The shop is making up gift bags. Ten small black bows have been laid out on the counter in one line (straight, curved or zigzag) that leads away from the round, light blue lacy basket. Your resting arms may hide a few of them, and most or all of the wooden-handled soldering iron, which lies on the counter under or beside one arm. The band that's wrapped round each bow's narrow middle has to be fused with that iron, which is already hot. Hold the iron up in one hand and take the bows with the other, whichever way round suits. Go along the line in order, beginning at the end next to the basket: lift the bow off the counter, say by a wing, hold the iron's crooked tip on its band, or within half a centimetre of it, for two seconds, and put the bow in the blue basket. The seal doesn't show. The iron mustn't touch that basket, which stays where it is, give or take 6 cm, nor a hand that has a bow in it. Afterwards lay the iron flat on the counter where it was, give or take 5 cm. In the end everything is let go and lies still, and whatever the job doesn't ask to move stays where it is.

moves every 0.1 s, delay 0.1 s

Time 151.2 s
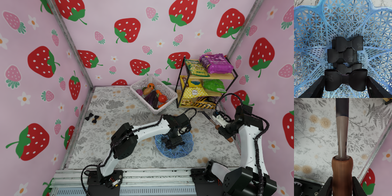C551 R609682329504595530587482545029 L544706330524597506534497406064

R495495497500500504490 L500522502500497502519
R496497498 L500516502500497502519
R497499498 L500512502500497501513
L499512502
L498512501
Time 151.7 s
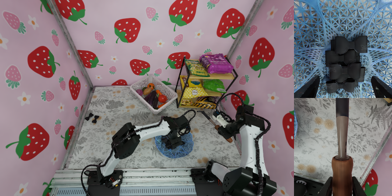C551 R607681328501595530588485545029 L544710330524597506535497406082

L498511501
L499510501
L499507501
L499504500
hold
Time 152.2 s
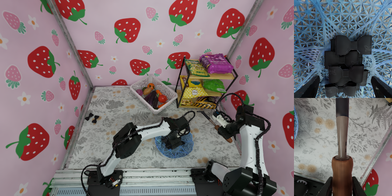C551 R607681328500595530588485545029 L544713330522597506537498407082

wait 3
L492492497499502503500
L485486494498502506500
L480467501499496504500
L480447510501490499500
L469436521503478495500
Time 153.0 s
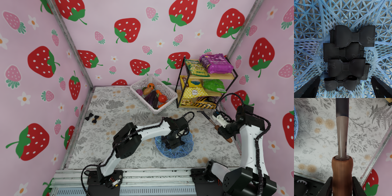C551 R607681328500595530588485545029 L540713329516599504538498407082

L457432528504466492500
L435449531503458494509
L419473528501454498509
L412493525499453501506
L415498526499453501500
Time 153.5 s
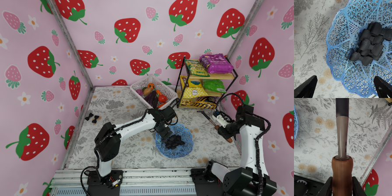C551 R607681328500595530588485545029 L519697339517597515573498432090

L419497527501454499500
L420495528502454498500
L420495528503455498500
L421496528503455498500
L420498528503455499500
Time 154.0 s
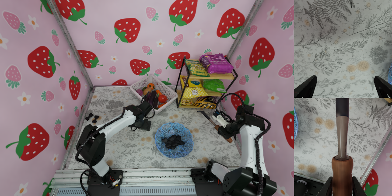C551 R607681328500595530588485545029 L484699350504598519599499486091

L420499527502455500500
L420499525502455500500
L419500524502456500500
L418502522501455500500
L419504522500455501500
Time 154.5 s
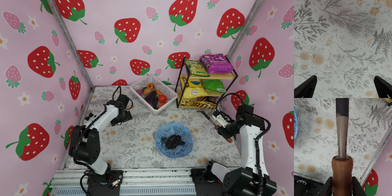C551 R607681328500595530588485545029 L450701360493598519589498545091

L420505525500455501500
L421503527501456500500
L421507526501458500500
L422512524500461501500
L432516519499467501500
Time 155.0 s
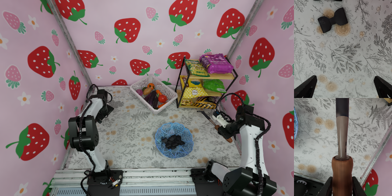C551 R607681328500595530588485545029 L417705371484598512549497587091

L441518515499473501500
L458513510499481501500
L469507507499487501500
L482501503500493501500
L490497501500496501500
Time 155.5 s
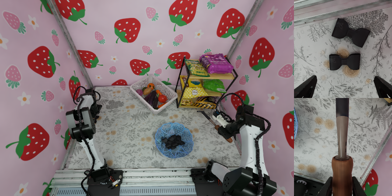C551 R607681328501595530588485545029 L397713376481598506521498598091

L494496499
L495496498
L495496499
L496496499
L497497499
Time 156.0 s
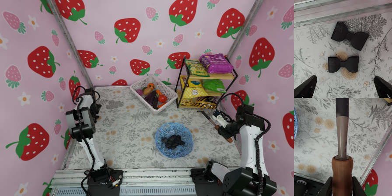C551 R607681328501595530588485545029 L397713377481598507519497598091

L498499497
L498501496
L499501496
L499501498
hold
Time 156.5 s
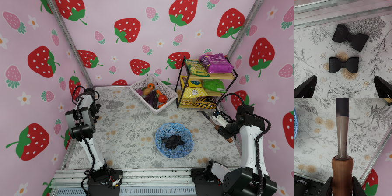C551 R607681328501595530588485545029 L396712377480598506518498598091

hold
hold
R501496508501498494490 L499505504502500500500
R502492516502496489490 L498511508503500501500
R489483535507487482490 L499520505
R478477550512479478490 L500527501500500500500
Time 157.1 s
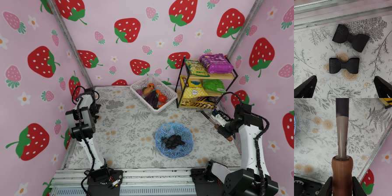C551 R607679331505595532584479549029 L396713377480598506518498598091

R456476559518470475490 L501526498
R444476561523466474490 L501521500
R431486548526465477490 L501516499
R425497535527465480490 L502514498500500500500
R432514514522469484490 L502511498
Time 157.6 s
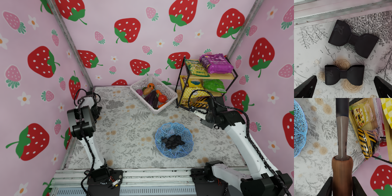C551 R582673349506582556542447573029 L396721377480598505518499598091

R440519503519473487490 L501508499
R460514501516482491490 L501506498
R473510502513488494490 L502505498
R489501506511496497490 L502505498
R497497508509500499490 L502505498
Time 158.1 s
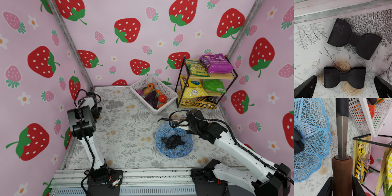C551 R561682346494575566507434575029 L396722377480598505518499598091

R500496508507502500490 L501504498
R501497507506502500490 L501503499
R501499506505501499490 L501503498500500500462
R501500506505501499490 L502503497499501500462
R501499505504501500490 L502503497499501499479
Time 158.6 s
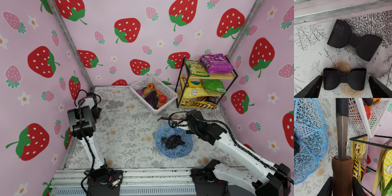C551 R561681348494572569506431572029 L395722377479598505518499598069

R500498503 L503503497499501498490
R500497502 L503503497499500498490
L503503498499501498490
L505495490496500497490
R500502499 L508488482493499496490
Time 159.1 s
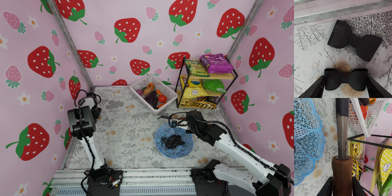C551 R561680349495569572507428569029 L395722377479598505518499598064

R500502499 L510469493497505498490
L512450503500512500490
L525443506504526502490
L538439509509538504490
L559450499508549504490
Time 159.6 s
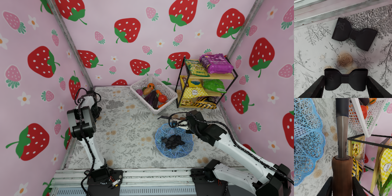C551 R561681349495569572507428569029 L399715375479598504529502596064

L570465492506554504490
L575476490506557503490
L576479492507558503490
L576477495510559501490
L577475497511559500490
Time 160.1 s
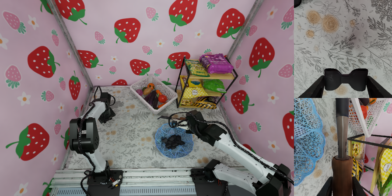C551 R561681349495569572507428569029 L427707368484597518582503557064

L578475496512559499490
L580476494512559498490
L581477492511559497490
L581476491511560495490
L581476490511560494490
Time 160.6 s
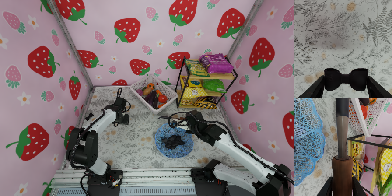C551 R561681349495569572507428569029 L458704361503596528599500487064

L581476487511560493490
L582475485510560491490
L583474485510560490490
L576473494509551489490
L570475501508542490490
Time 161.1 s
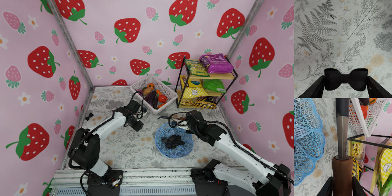C551 R561681349495569572507428569029 L486701353526594521567498425064

L563479505506530491490
L560481506505521493490
L553482508503513494490
L547483510502508494490
L538483510502505494490
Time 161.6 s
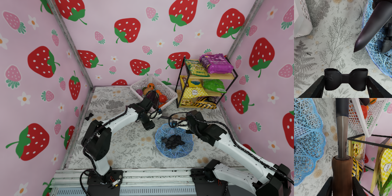C551 R561681349495569572507428569029 L507700354535593514541498409064

L533483508502504495490
L527480506501503495490
L523477505502503495490
L517474505502502494490
L513473503503502494490
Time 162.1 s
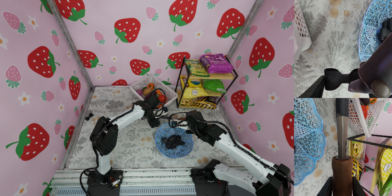C551 R561681349495569572507428570029 L515698357536593513538498407064

L512477503502502494490
L511480502502502494490
L512480502502502494490
L512481502503502494490
L512481503503502494490
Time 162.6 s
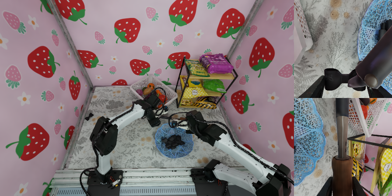C551 R561681349495569572507428570029 L515697357536593513538498407064

L512481503503502494490
L511483502502502494490
L509488500501502496490
L505492499501501497490
L503495499
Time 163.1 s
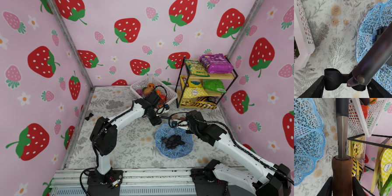C551 R561681349495569572507429570029 L518693358540591514537498407064

L500497500
L500497500
L500497501
L499497501
L499497500
L500498500
hold
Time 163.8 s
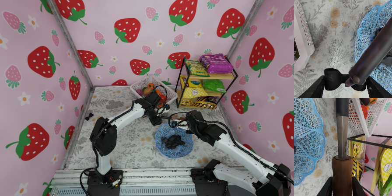C551 R561681349495569572507429570029 L519692358541590514536498407064

L499502500
L499503500
L499502500
hold
hold
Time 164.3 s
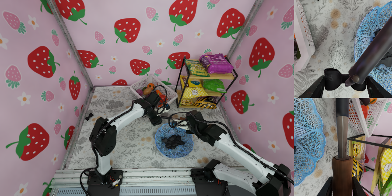C551 R561681349495569572507429570029 L519692358541590514536498407064

hold
L498499499
L497498498
L498498498
L498498499
L498499499
L498499499
L498499499
L498500499
L498500499
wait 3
